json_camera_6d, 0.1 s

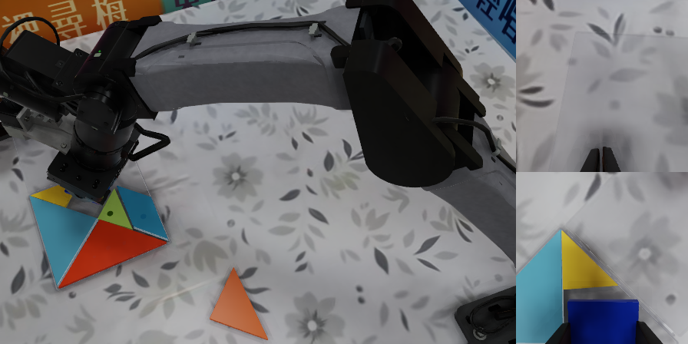R -213 7 669, -37 38 85, 34 -79 50, 47. L -328 -67 745, 65 6 76, 50 72 -48, 4. Camera 608, 1 -54 -84
{"right": {"position": [-0.213, 0.007, 0.669], "rotation": [-0.864, -0.474, -0.170, 0.337, -0.795, 0.504], "gripper": 0.047}, "left": {"position": [-0.328, -0.067, 0.745], "rotation": [0.580, -0.687, -0.438, 0.496, 0.724, -0.480], "gripper": 0.004}}

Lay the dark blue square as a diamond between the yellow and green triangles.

{"right": {"position": [-0.218, 0.010, 0.659], "rotation": [-0.863, -0.468, -0.189, 0.320, -0.796, 0.513], "gripper": 0.043}, "left": {"position": [-0.329, -0.063, 0.747], "rotation": [0.585, -0.693, -0.421, 0.498, 0.717, -0.488], "gripper": 0.005}}
